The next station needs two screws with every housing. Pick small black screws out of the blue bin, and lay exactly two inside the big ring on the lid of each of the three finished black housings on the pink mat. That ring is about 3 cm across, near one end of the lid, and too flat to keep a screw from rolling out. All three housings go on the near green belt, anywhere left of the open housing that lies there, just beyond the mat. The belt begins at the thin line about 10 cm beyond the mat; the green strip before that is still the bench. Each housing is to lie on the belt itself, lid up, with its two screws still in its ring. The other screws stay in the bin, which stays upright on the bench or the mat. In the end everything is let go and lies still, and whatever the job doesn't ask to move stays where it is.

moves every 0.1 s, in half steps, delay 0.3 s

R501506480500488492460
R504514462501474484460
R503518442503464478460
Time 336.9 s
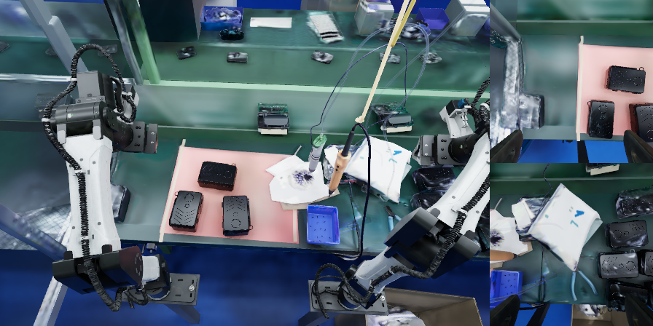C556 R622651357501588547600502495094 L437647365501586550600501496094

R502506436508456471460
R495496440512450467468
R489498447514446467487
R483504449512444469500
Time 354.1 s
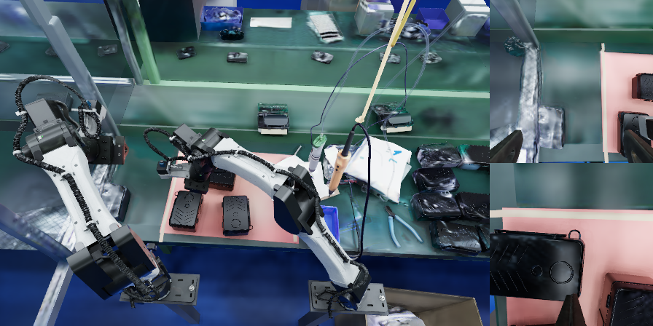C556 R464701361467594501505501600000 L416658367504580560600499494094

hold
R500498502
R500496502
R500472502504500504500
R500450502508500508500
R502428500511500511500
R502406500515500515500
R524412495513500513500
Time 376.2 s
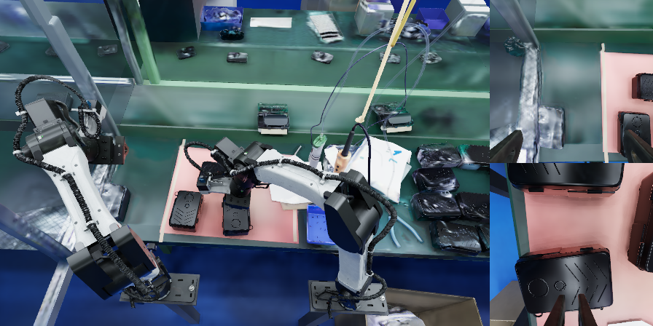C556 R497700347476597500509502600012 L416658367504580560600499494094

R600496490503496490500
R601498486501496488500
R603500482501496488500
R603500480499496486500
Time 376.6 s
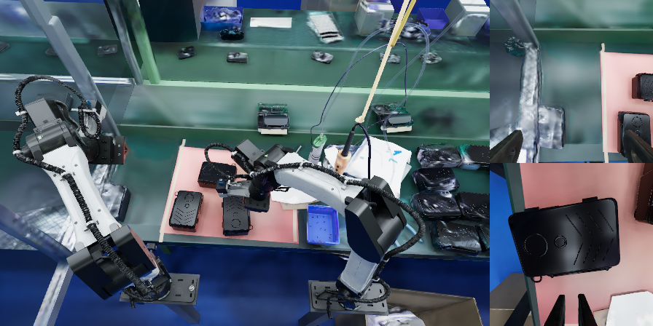C556 R510700346480598501511501599012 L416658367504580560600499494094

R607502476497496484500
R609504474497496484500
R610506470495496482500
R610508468495494482500
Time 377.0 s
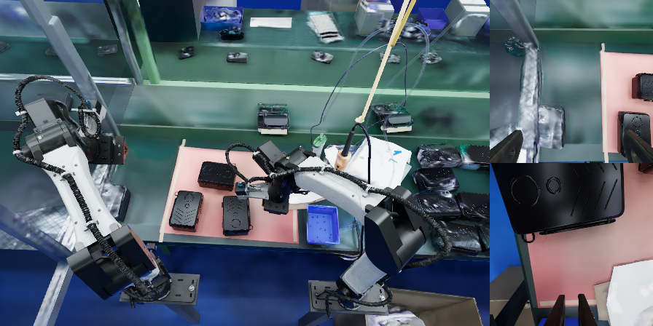C556 R524701344483599503512499599012 L416658367504580560600499494094

R608510468493494482500
R604512466493494482500
R579508472493492486500
R569510472493492486500
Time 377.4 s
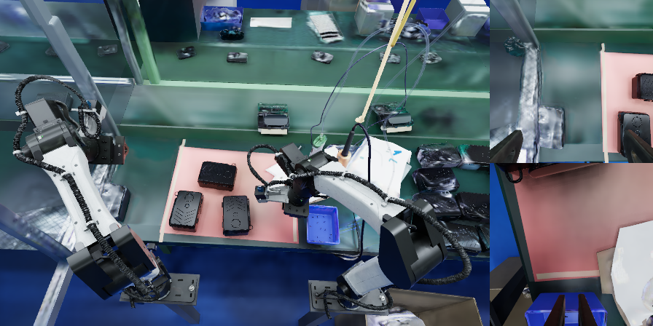C556 R539702342489599503514498599012 L416658367504580560600499494094

R563512472493492488500
R563514472491494488500
R557510475493494488500
R547506479493494490500
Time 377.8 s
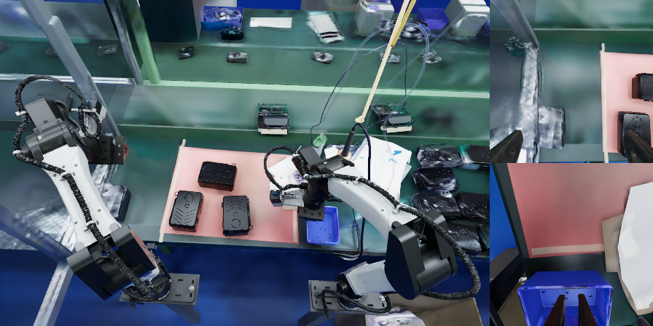C556 R549704341493600503514498599012 L416658367504580560600499494094

R541506478494494492500
R537506480494494492500
R535506478496496492500
R529502480496496494500
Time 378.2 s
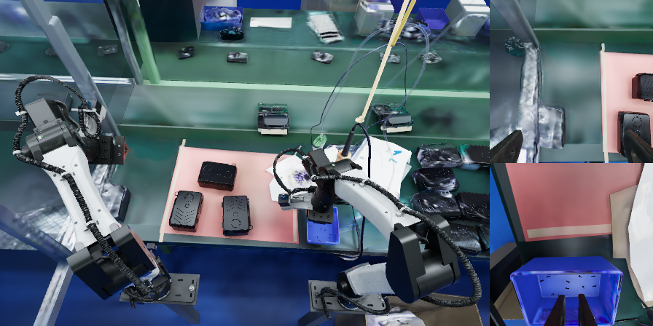C556 R556706339496600501514499599012 L416658367504580560600499494094

R529502482496496494500
R529502486496496494500
R527504484496496494500
R521502485496496496500
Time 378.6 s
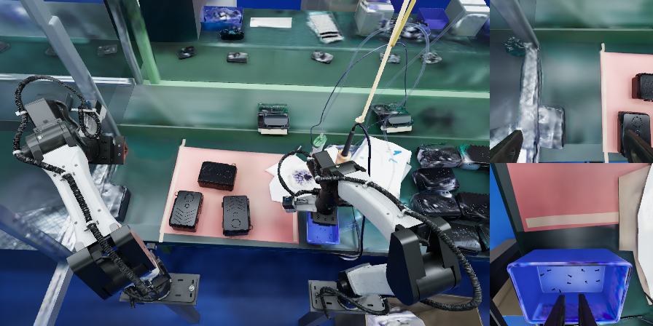C556 R559707338498600500514500599012 L416658367504580560600499494094

R515500487
R513498489
R513498487
R513498487
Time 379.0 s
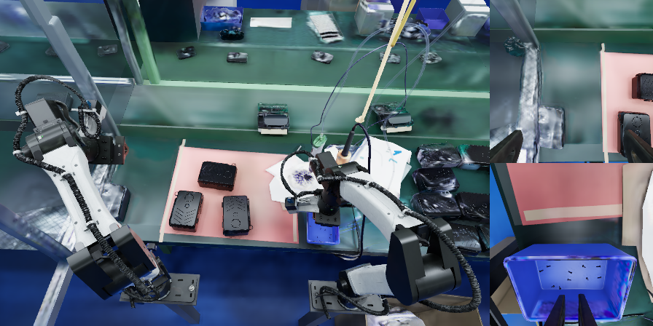C556 R560708338499600500513500599012 L416658367504580560600499494094

R511498489
R507500490
R505500490
R505502490
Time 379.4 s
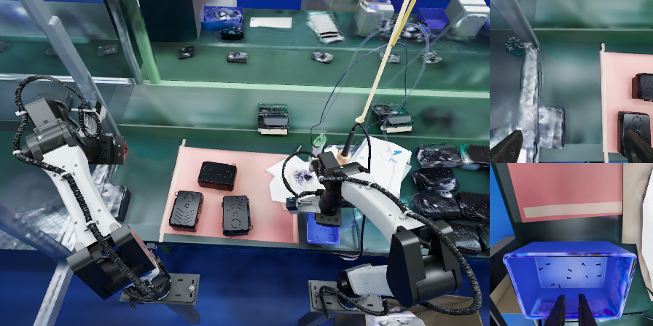C556 R561708338499600500512500599012 L416658367504580560600499494094

R503500490
R502500494
hold
hold
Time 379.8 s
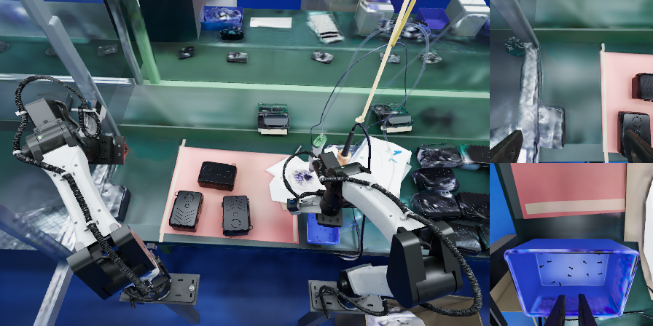C556 R562708337500600500512500599012 L416658367504580560600499494094

hold
hold
R502522502
R504542502
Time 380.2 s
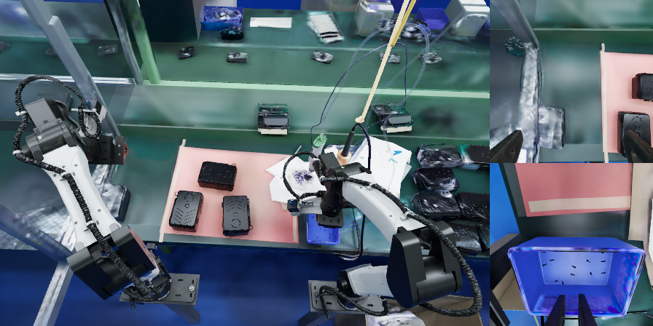C556 R562708336500600498512502599012 L416658367504580560600499494094

R504552504
R501550518506500502500
R497542526508500502500
R498538528508500502500
R497532526508500502500
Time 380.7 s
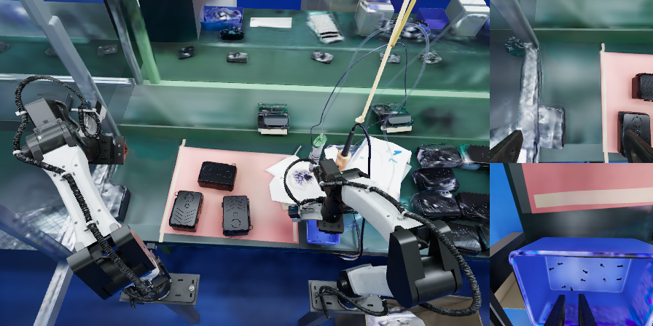C556 R563713333501600495512505599012 L416658367504580560600499494094

R497526524508500502500
R497518522506500502500
R497512520
R497510518
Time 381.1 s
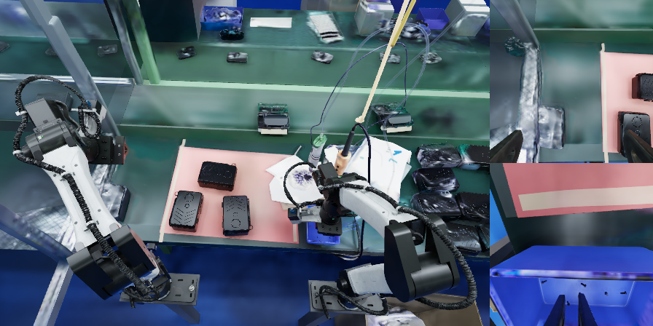C556 R564717334501600496513504599012 L416658367504580560600499494094

R497510516
R497510516
R499508512
R498504508
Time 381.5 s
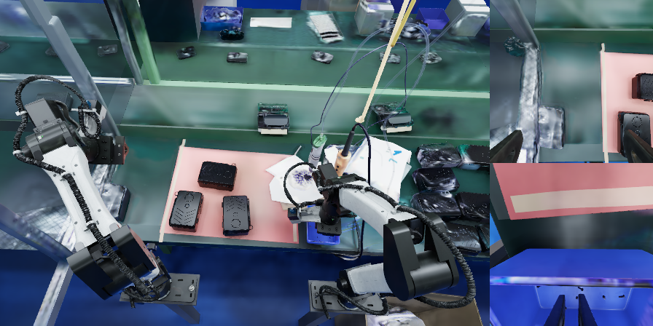C556 R564718335501600497513503599012 L416658367504580560600499494094

R498502504
R500506500
R500510498
R500514498
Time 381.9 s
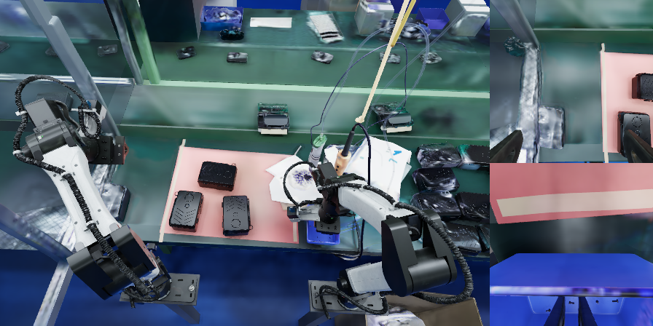C556 R563719336500600499513501599012 L416658367504580560600499494094

R500516498
R500512500
R500506500
R500506498
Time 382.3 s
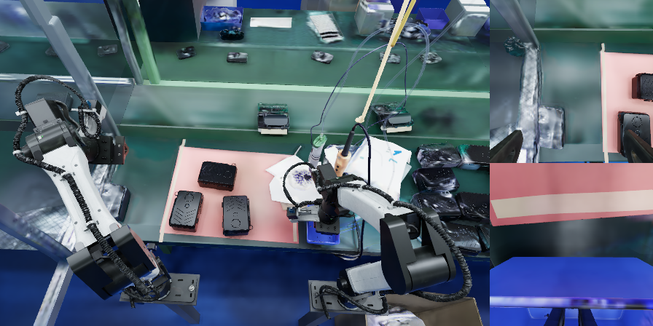C556 R563721336500600499512501599012 L416658367504580560600499494094

R500506498
R500506498
R500506498
R500506498
R500506496
R500506496
R500506496
R500506496
R500506496
R500506496
R500506496500500500495
R500506496500500500495
R500506496498500500495
R500506494498500500495
R500506492
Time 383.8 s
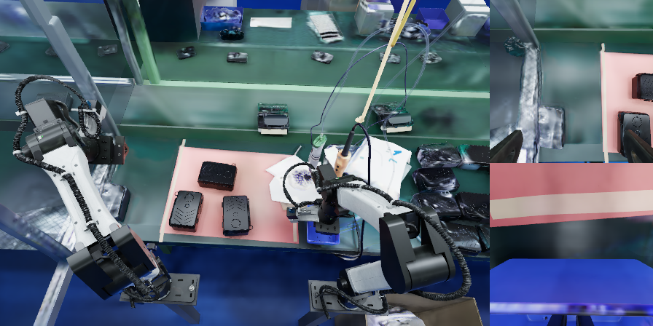C556 R563721337500600499512501599007 L416658367504580560600499494094

R500506492
R500506492
R502506492496500500504
R500506492
R500506492
R500506492
R500506494
R500506494
R500506494
R500506494
R500506494
R500506494
R500506494
R500506494
R500506494
R500484494
R500462494
R500436494
R500412496
R496398498
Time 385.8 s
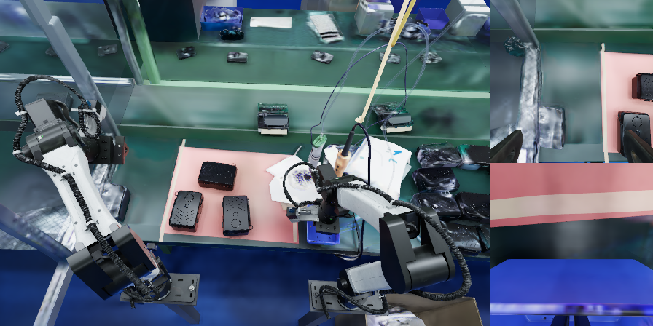C556 R563721337500600500512500599005 L416658367504580560600499494094

R494396492
R473410485494500502500
R453420485494498502500
R427440488494500506500
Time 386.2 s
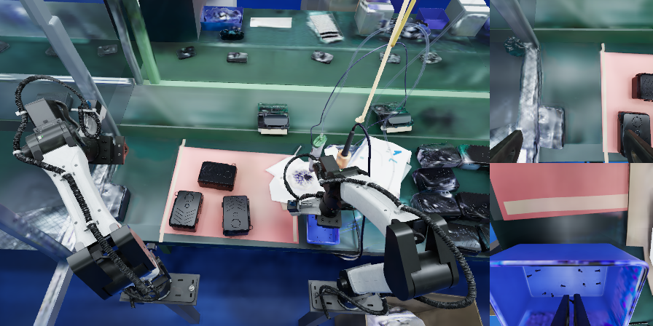C556 R563712339500600501512499599005 L416658367504580560600499494094

R413460493494502508500
R408476497493506510500
R432482494493508510500
R428480500495508512500
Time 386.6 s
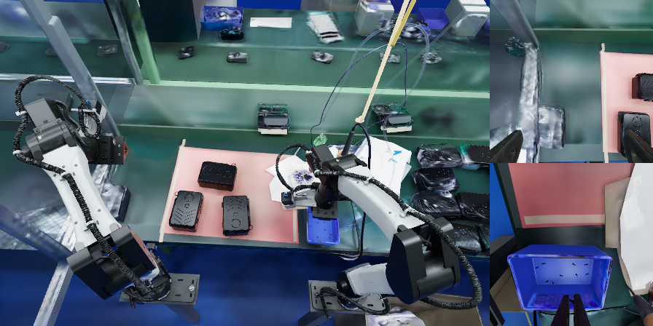C556 R556702341499600503508497600005 L416658367504580560600499494094

R418476507497508514500
R396476512499506516500
R414478509499506516500
R414478511499506516500
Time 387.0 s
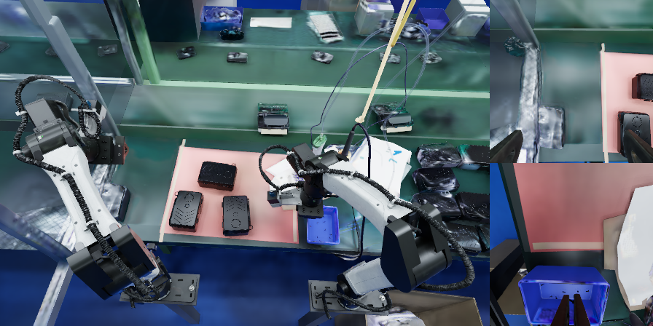C556 R546702342498600500508500600005 L416658367504580560600499494094

R409478513501506518500
R391478516501504520500
R408478511501504518500
R409478513501506518500
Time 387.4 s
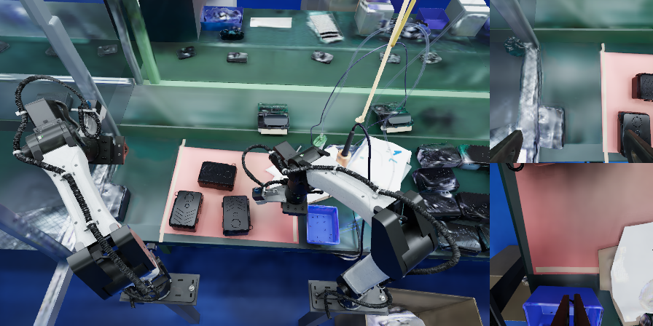C556 R536702343495600499508501600005 L416658367504580560600499494094

R405476515501506518500
R389476516499504520500
R408478509499504518500
R408478509499504518500
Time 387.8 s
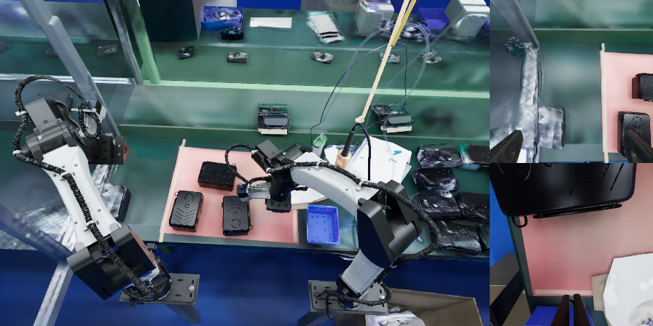C556 R524702346492600500507501600005 L416658367504580560600499494094

R404476509499504518500
R389476512499502518500
R408478503497502516500
R410480501497502516500
